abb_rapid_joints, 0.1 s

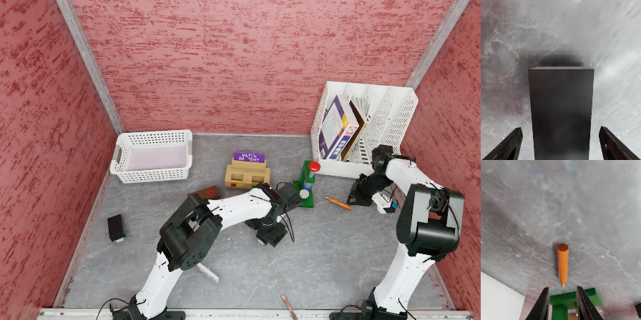R joints -11 113 83 -55 -15 109, 388 -342 60, 14 22 -96, -87 50 -2, 30. L joints -53 123 94 -57 -1 -11, 262 -30 33, 6 -4 -100, -66 -75 0, 77. Camera -128 71 884, 64 -2 -77, 0 -100 2
T_ROB_R: MoveAbsJ [-11.4,112.6,83.1,-55.2,-15.5,108.5], vmax, fine, tool0;
T_ROB_R: g_MoveTo 30.4;
T_ROB_L: MoveAbsJ [-52.8,123.0,93.8,-56.8,-0.8,-11.2], vmax, fine, tool0;
T_ROB_L: g_MoveTo 77.3;

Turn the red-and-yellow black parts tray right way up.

T_ROB_R: g_MoveTo 30.7;
T_ROB_L: MoveAbsJ [-52.9,122.6,93.0,-56.0,-0.9,-11.3], vmax, fine, tool0;
T_ROB_L: g_MoveTo 74.2;
